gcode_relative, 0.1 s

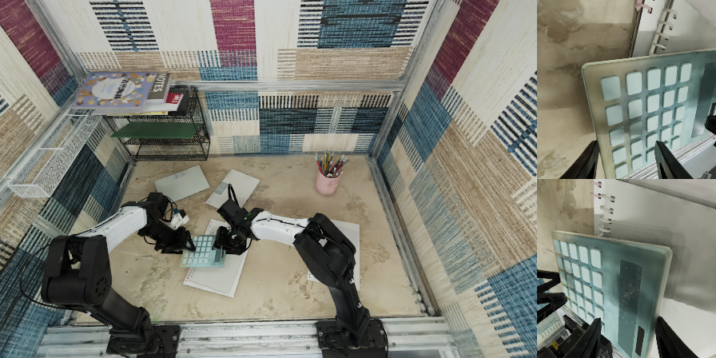R 257 98 64, -2 56 -83, -5 -83 -56, 50. L 256 217 67, -7 -43 -90, -3 -90 43, 51. Camera -116 -61 905, 63 -1 -78, -2 -100 0

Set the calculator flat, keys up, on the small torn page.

T1 G91 G1 X-0.1 Y-2.9 Z-0.7 A0.0 B0.0 C0.0 S49.7
T2 G91 G1 X0.2 Y-2.6 Z-0.6 A0.1 B-0.1 C0.1 S50.1
